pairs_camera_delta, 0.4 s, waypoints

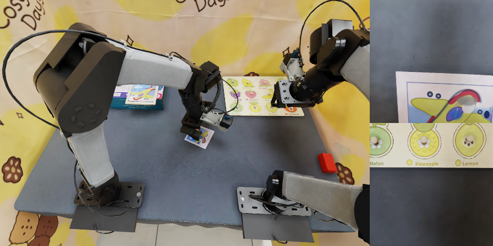R 291 -60 510, 1 23 97, 100 -2 -1, 46. L 60 18 604, 27 60 76, -44 77 -45, 91. Camera 558, -1 -54 -84

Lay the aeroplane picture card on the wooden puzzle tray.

R: position x=+0 y=+0 z=+0 grip=+1 | L: position x=-8 y=+16 z=+10 rotation rx=-2.0 ry=-1.4 rz=+1.5 grip=+1
